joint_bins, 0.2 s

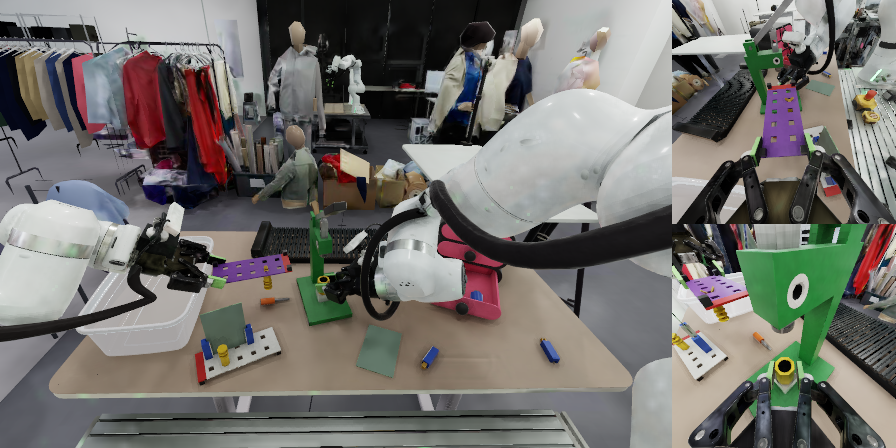R joints 72 14 -35 -134 140 140 -149, 482 16 64, 45 79 -42, 87 -49 0, 34. L joints -40 -31 39 -160 -64 138 122, 408 240 157, 25 -83 -49, -96 -29 0, 71. Camera -118 11 589, 86 -3 -50, -2 -100 2

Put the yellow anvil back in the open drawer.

128 128 128 128 128 128 128 0 128 128 128 128 128 128 128 93
